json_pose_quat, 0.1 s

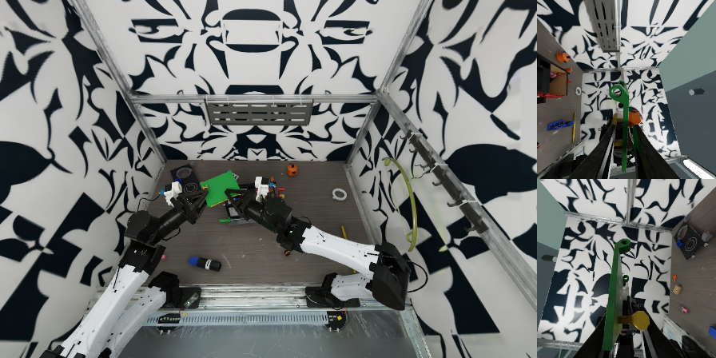R 242 71 358, 55 83 3, 14 -5 -99, 30. L 235 146 364, 66 -74 14, -16 5 99, 27. Camera -129 -46 891, 63 -2 -77, -1 -100 1
{"right": {"position": [0.242, 0.071, 0.358], "rotation": [0.672, -0.678, 0.154, -0.256], "gripper": 0.030}, "left": {"position": [0.235, 0.146, 0.364], "rotation": [0.695, 0.621, 0.206, 0.297], "gripper": 0.027}}

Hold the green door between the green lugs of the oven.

{"right": {"position": [0.242, 0.070, 0.358], "rotation": [0.672, -0.677, 0.154, -0.257], "gripper": 0.000}, "left": {"position": [0.233, 0.145, 0.365], "rotation": [0.697, 0.620, 0.203, 0.297], "gripper": 0.028}}
